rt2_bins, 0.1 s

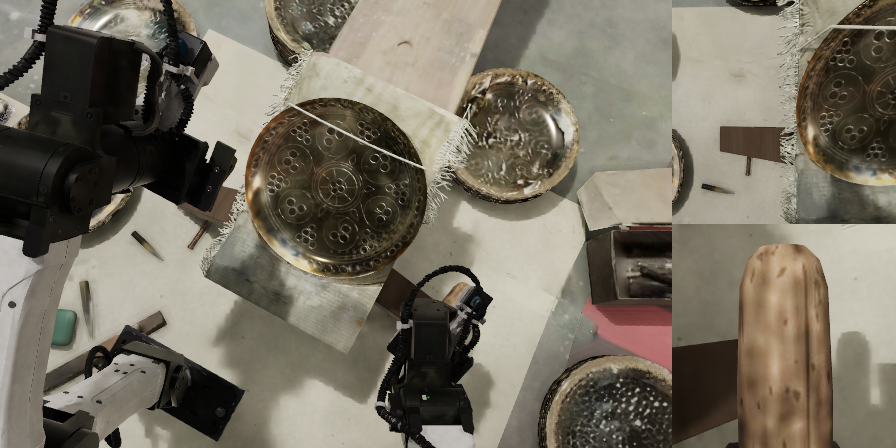R 251 -115 186, 47 -4 -88, -18 -98 -5, 35. L 273 243 468, 48 0 -88, 0 -100 0, 94. Camera 155 2 1039, 20 10 -98, 47 -88 0

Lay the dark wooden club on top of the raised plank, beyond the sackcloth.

0 135 129 132 128 126 130 174 128 128 128 128 128 128 0
